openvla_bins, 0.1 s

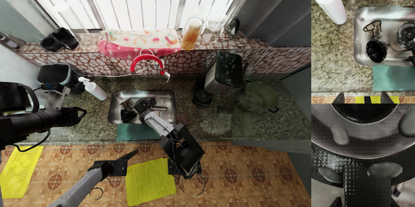R -64 116 697, -7 20 98, 92 -36 14, 53. L -333 40 377, -1 -8 100, 100 -3 1, 45. Camera 675, 1 -38 -92

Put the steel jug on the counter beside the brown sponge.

128 128 128 128 128 128 144 128 128 128 128 128 128 118
